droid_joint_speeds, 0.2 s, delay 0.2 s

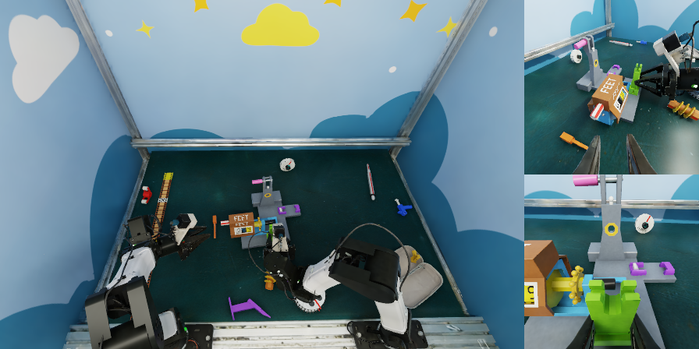R joints 69 118 42 51 55 22, 300 13 61, 96 12 -27, 12 -99 -1, 34. L joints 22 74 31 -16 71 61, 270 240 145, 48 -83 -28, -87 -50 -1, 25. Camera -112 78 906, 63 -3 -78, -2 -100 2

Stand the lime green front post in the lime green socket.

[0.12, -0.13, -0.11, -0.21, 0.14, 0.18, 0.51, -0.09, -0.25, -0.34, 0.72, -0.34, -0.70, 0.69]
